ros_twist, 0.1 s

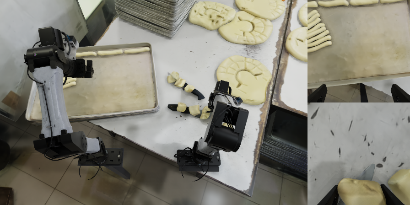R 221 -360 21, 11 -35 -93, -94 -34 2, 60. L 274 274 316, 47 0 -88, 1 -100 1, 94. Camera -174 -36 925, 46 2 -89, 1 -100 -1

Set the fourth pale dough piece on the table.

right_twist: {linear: {x: 0.004, y: -0.012, z: 0.194}, angular: {x: -0.04, y: -0.05, z: 0.07}}
right_gripper: {position: 0.058}
left_twist: {linear: {x: 0.000, y: 0.000, z: 0.000}, angular: {x: 0.00, y: 0.00, z: 0.00}}
left_gripper: {position: 0.095}
